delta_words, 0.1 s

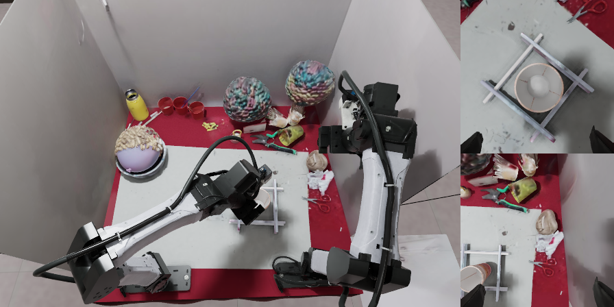R 273 625 385, 0 88 48, 100 0 0, 92. L 44 777 289, 41 86 30, 59 -1 -81, 91. Camera 931, -1 87 49, 100 1 0

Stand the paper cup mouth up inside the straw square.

R right 0 tipaway 0 open 1 L right 2 up 15 away 1 tipaway 1 cw 1 tipright 2 open 1
